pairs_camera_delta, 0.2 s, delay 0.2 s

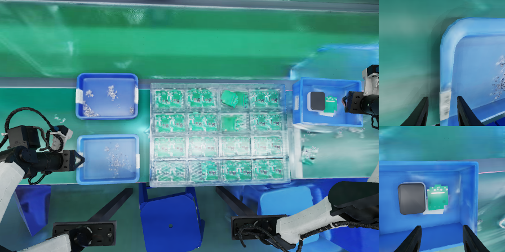R 558 -86 732, 15 -22 96, 99 7 -14, 51. L -397 120 759, 25 12 96, 97 -7 -24, 36. Camera 816, 7 -10 -99

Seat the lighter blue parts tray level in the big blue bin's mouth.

R: grip=+1 | L: position x=+0 y=+0 z=+0 rotation rx=+0.0 ry=+0.1 rz=+0.0 grip=-36
